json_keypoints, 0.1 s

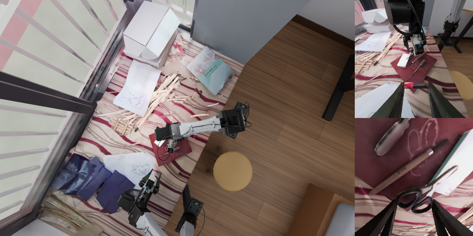R 293 -89 40, 3 2 -100, 97 22 4, 67. L 282 140 140, -1 -91 -41, -100 -1 4, 46. Camera 284 -99 1127, 3 -6 -100, -89 -45 0
{"right": {"points": [288.8, -91.6, 160.4, 250.6, -98.6, 38.8, 335.1, -79.4, 42.1]}, "left": {"points": [283.1, 249.5, 190.1, 249.4, 139.8, 141.8, 315.4, 140.7, 138.9]}}

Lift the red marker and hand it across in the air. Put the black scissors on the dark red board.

{"right": {"points": [281.4, -92.9, 149.9, 234.3, -105.0, 29.4, 331.5, -82.7, 30.4]}, "left": {"points": [293.5, 249.8, 195.1, 266.2, 138.8, 149.2, 321.2, 138.6, 150.0]}}
